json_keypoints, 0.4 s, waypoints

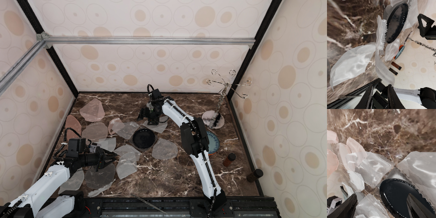R 437 40 89, 3 63 -78, 3 -78 -63, 70. L 209 167 105, 33 -77 -55, 54 -32 78, 25. Camera -114 -64 893, 63 -2 -78, 0 -100 2
{"right": {"points": [433.6, -35.6, 182.6, 435.8, 74.8, 117.5, 438.0, 4.6, 61.0]}, "left": {"points": [169.0, 259.0, 170.8, 220.9, 159.5, 122.7, 196.8, 173.9, 87.8]}}

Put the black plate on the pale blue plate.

{"right": {"points": [413.4, -80.8, 199.1, 395.3, 17.4, 121.4, 408.3, -48.0, 77.0]}, "left": {"points": [161.0, 272.9, 180.1, 211.4, 173.1, 130.8, 186.4, 188.3, 95.7]}}
